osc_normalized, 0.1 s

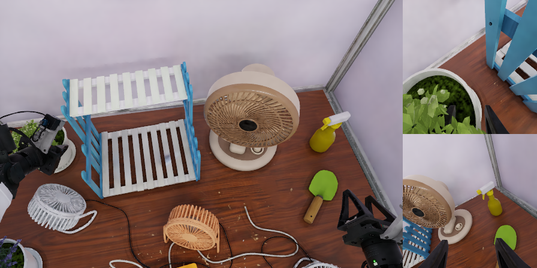R 270 -341 253, 96 -19 -20, -25 -88 -40, 57. L 591 323 113, 68 -30 -67, -57 -79 -22, 35. Camera 161 12 807, 49 -10 -86, -19 -98 1

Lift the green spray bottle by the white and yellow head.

[0.041, -0.013, -0.001, 0.011, 0.048, -0.016, -0.20, -0.002, 0.002, 0.061, -0.003, -0.008, -0.002, 0.23]
